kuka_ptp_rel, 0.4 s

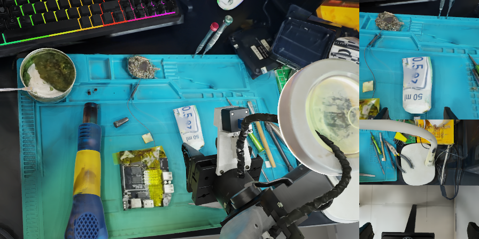R joints -21 62 91 -91 -10 -20, 190 -350 318, 50 0 -87, 3 -100 1, 93. L joints -60 132 94 -27 -48 -57, 358 -65 43, 78 13 -61, 15 -99 -2, 55. Camera 151 200 707, 34 -31 -89, -10 -95 29

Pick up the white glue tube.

L: PTP_REL {A1 1.90, A2 2.62, A3 1.97, A4 2.57, A5 0.86, A6 2.58}
L: GRIP(54.2)
